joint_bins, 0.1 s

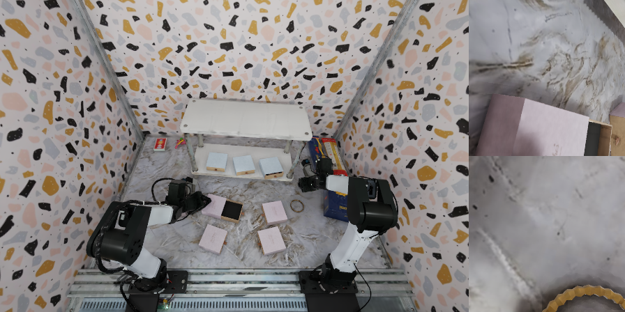R joints -5 109 56 -7 -9 -18, 423 -315 15, 51 11 -85, 25 -97 3, 47. L joints -11 90 27 17 34 -40, 308 148 49, 46 -67 -59, 5 -64 76, 4. Camera -117 52 870, 64 -2 -77, -1 -100 2

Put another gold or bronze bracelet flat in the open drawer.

128 129 128 129 128 128 117 128 128 128 128 128 128 12
